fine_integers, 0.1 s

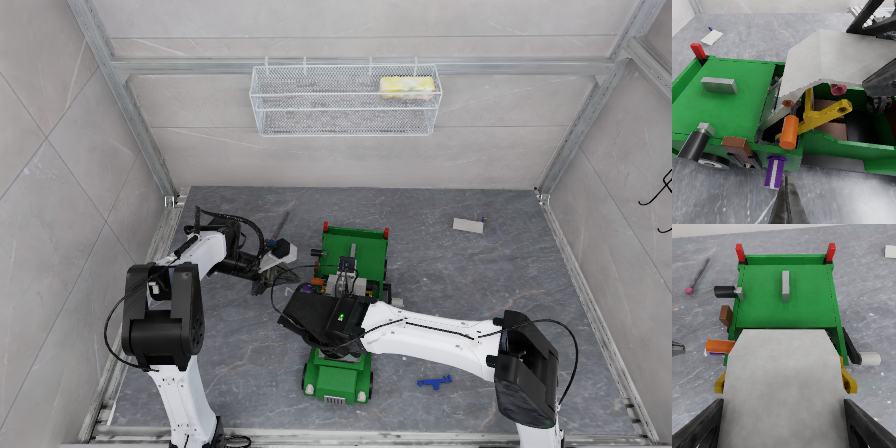R 282 50 163, 74 -9 -66, -13 -99 -1, 84. L 355 161 128, 0 -88 -48, -100 0 0, 0. Camera -111 65 899, 63 0 -78, 0 -100 0
28162,4996,16315,28152,-1960,12700,8356,35530,16077,12847,15721,-15675,9305,0

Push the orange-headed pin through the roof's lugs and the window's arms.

28174,4977,16331,28148,-1961,12702,4254,35525,15324,12378,15682,-15721,9316,0
